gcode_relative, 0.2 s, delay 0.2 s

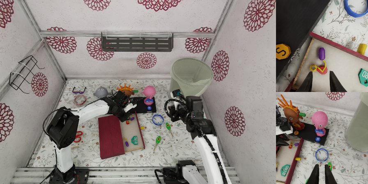R 277 -244 261, 74 30 -60, 36 -93 -3, 11. L 329 3 70, 16 -40 -90, -81 -57 10, 29. Camera -134 -58 887, 64 -1 -77, -1 -100 1

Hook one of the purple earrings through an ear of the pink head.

T1 G91 G1 X2.7 Y-10.0 Z4.6 A1.2 B-2.1 C-0.2 S10.4
T2 G91 G1 X-0.1 Y-0.2 Z0.4 A0.0 B0.0 C0.0 S29.8
